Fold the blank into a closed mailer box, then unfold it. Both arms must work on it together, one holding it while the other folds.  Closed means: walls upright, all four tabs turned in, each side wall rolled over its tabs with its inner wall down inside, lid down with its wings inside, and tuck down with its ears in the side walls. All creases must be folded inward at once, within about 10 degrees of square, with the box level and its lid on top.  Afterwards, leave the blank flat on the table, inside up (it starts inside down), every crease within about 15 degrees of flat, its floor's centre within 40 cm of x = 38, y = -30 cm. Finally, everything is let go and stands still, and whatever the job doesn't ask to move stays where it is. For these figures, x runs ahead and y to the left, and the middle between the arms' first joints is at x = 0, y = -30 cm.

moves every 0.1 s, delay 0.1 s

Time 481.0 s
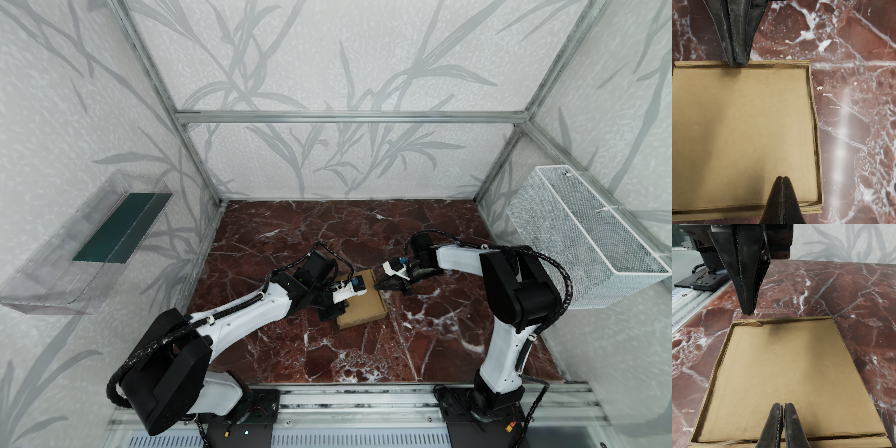C550 R530680335409536479478502598000 L508677320559580511521499402000

R498504503 L499504499500499505500
R498505503503500502500 L502502500
R498506504503500502500 L503504501
R498507503503500502500 L504506501
R498508502503500502500 L504507501
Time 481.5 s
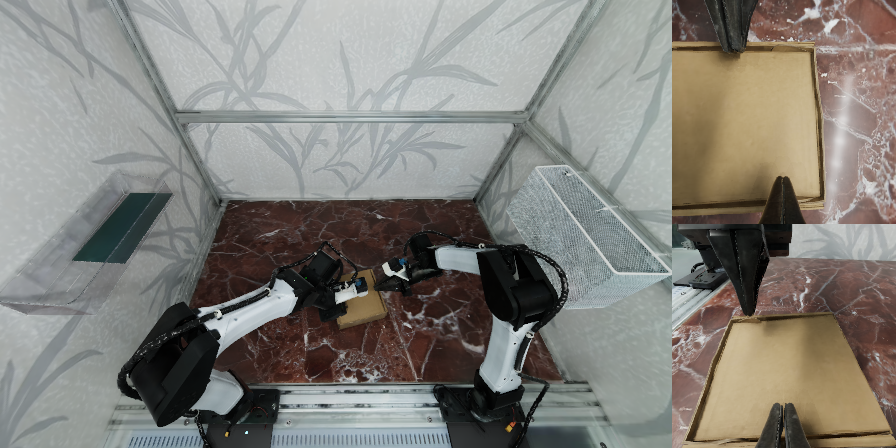C550 R530682336409536479478503598000 L507680320553584510522498402000

R498508502503500502500 L505507501
R499508502503501501500 L506506502
R499508502502501500500 L506504503
R500508502502501499500 L507502503503500498500
R501510502502501497500 L507502503503500498500
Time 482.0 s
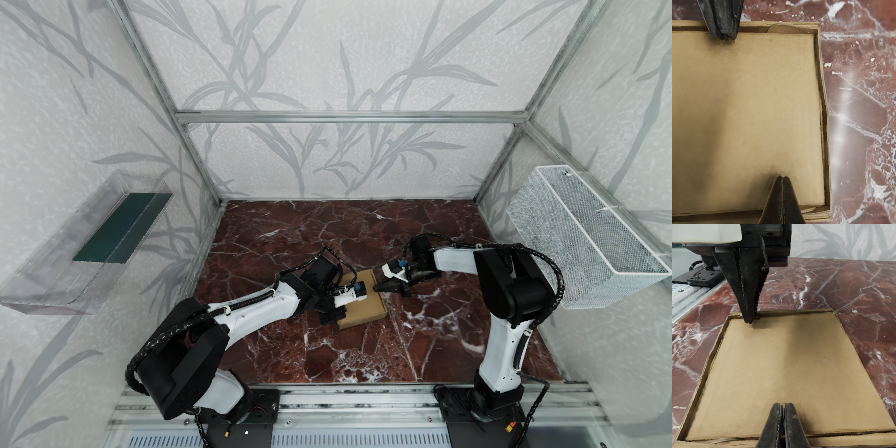C550 R529684336409535479479502598000 L506685320552585510522498402000

R501512502502501496500 L507502503
R502514502502501495500 L506503502
R502514502502501495500 L505501502
R502514502502501495500 L504501501
R502514502502501495500 L503501500
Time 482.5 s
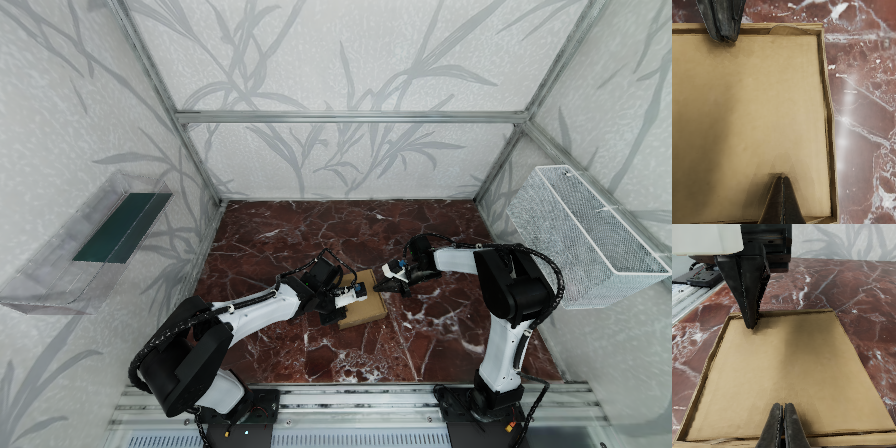C550 R529684336409535479479502598000 L507686320554584511521499402000

R502514502502501495500 L503501500
R502513501502501495500 L503501500
R502513501502501495500 L502501499
R502512502502501495500 L502501499
R502512501502500495500 L502501499
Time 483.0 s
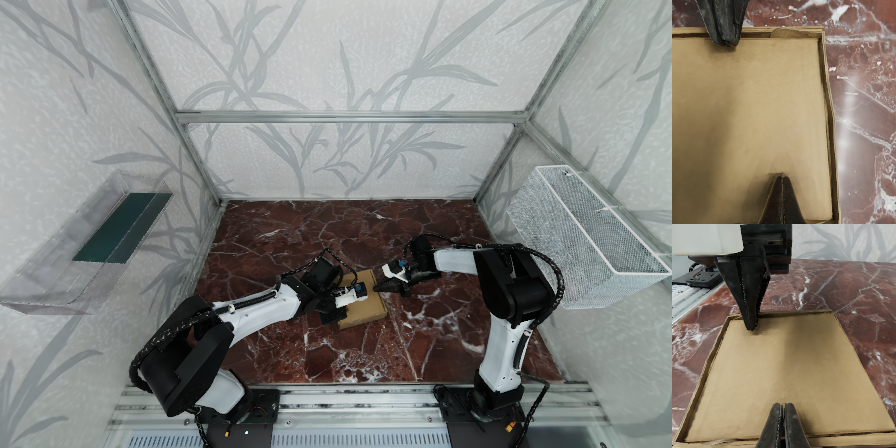C550 R529684336408534479479502598000 L507686321554583512521500402000

R502513501502500495500 L502501499
R502513501502500495500 L501501499
R502512501502501495500
R502513501502500495500
R502513501502500495500
R502513501502500495500
R502512502502501495500
R502513501502501495500
R502513501502500495500
R502513501502500494500
R502513502502500494500 L496501498
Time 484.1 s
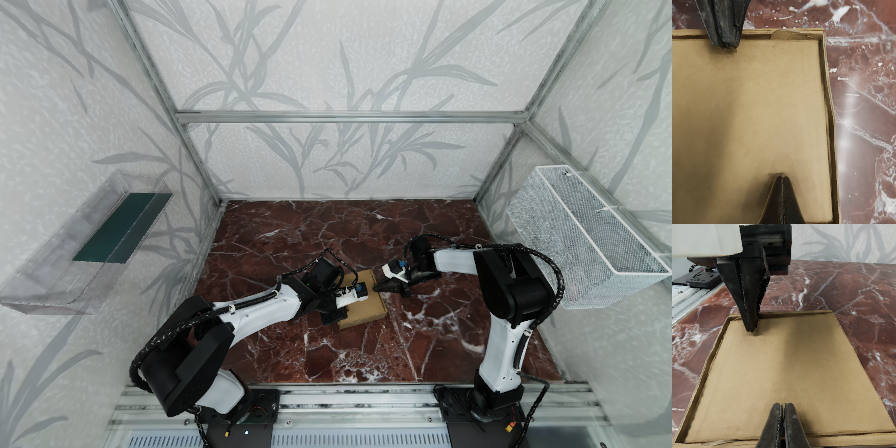C550 R529684336408533480479502598000 L508686321554583512522500402000

R502513502501500494500 L493501497
R502513502501501494500 L491501496
R502513502501500494500 L489501496
R502513501502500494500 L488501494
R502513502502500494500 L487501494
R502513502502500494500 L485501493498501502500
R502513501502501494500 L484502493497501502500
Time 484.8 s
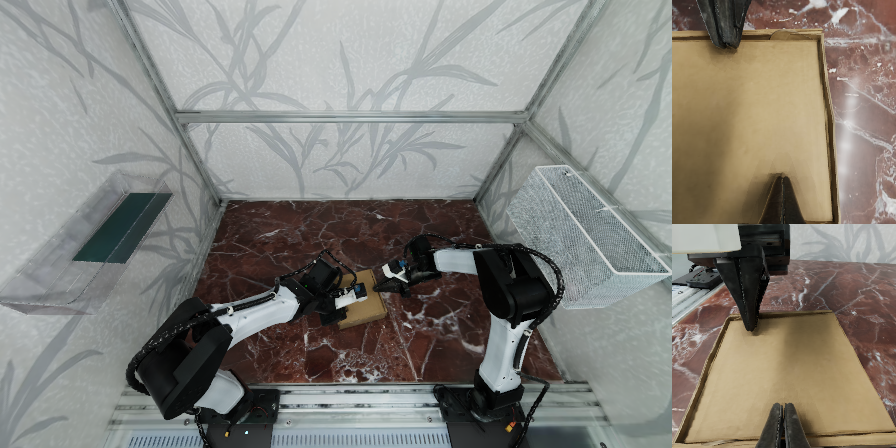C550 R529684336408533479479502598000 L507686320555582513522501402000

R502513501502500494500 L483502493498501502500
R502513501502500494500 L485502493498500503500
R502513501502500494500 L486502494498500503500
R502513501502500494500 L488501495498500503500
R502513502502500494500 L488501495498500503500
